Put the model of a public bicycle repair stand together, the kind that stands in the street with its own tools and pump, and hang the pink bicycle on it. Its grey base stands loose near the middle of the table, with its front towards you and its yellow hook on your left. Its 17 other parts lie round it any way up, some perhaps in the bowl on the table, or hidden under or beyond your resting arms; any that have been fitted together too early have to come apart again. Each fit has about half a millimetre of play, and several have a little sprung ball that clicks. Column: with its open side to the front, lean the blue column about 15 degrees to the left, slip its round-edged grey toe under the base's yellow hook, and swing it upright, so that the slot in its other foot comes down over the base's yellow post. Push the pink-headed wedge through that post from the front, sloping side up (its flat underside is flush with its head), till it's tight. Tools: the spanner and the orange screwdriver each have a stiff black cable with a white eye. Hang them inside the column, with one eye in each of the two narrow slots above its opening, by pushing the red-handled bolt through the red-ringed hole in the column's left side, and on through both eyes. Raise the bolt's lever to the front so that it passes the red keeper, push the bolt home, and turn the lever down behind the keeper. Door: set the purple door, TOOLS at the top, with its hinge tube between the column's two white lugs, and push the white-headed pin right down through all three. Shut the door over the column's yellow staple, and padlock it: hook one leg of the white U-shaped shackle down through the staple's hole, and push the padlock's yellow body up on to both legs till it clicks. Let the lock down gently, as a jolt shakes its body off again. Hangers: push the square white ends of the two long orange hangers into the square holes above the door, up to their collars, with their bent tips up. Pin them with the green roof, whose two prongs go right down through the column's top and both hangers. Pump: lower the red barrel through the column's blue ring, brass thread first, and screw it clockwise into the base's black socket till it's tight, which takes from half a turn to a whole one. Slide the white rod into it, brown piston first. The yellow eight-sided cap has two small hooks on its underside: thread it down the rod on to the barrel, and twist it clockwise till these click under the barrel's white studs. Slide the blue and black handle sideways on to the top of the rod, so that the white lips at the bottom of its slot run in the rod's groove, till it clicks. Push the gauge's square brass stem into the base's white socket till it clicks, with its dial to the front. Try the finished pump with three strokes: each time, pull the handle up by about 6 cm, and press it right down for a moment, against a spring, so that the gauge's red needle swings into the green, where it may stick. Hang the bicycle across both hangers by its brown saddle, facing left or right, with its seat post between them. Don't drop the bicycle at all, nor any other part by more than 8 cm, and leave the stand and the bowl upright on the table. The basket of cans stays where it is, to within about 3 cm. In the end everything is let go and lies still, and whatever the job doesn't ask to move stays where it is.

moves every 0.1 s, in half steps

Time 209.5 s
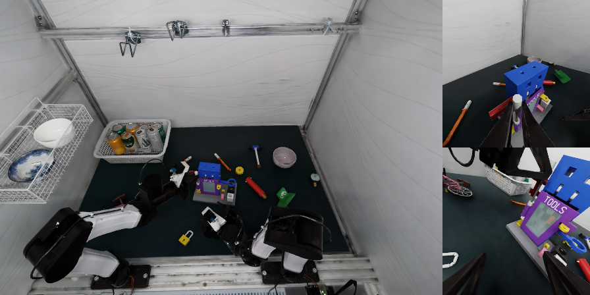C550 R487701338446526580573466560088 L474675363573514567567500426011

L500524498493500505500
L498524498493498505500
L500524498493500505500
L498524498493498505500
L498524498493498505500
L498524498493498505500
L498524498493498505500
L498522498493500505500
L498524498493500505500
L498522498493500505500
L498522498493498505500
R499490510498512516493 L497524496491500507500
R501478520498526531493 L497526496489500508500
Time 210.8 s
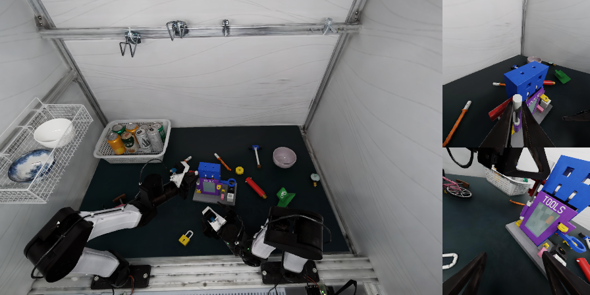C550 R487700339447525581575468558084 L475675363573514567567500426011

R487482526496538543486 L496516501489500506500
R474488530495544549486 L496506503488500504500
R453492527496546557486 L496500503490500503500
R447494525496548561486 L498494502492500503500
